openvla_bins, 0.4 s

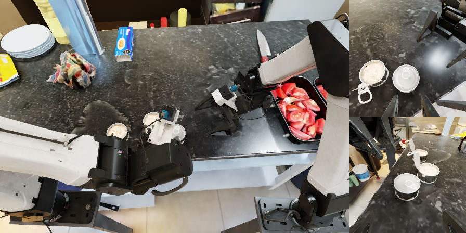R 88 11 599, -92 38 8, -29 -80 52, 94. L -12 57 523, 31 -31 90, 92 33 -20, 33. Camera 562, -1 -56 -83

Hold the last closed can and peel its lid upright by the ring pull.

124 133 132 127 126 126 255 127 128 128 128 128 128 87
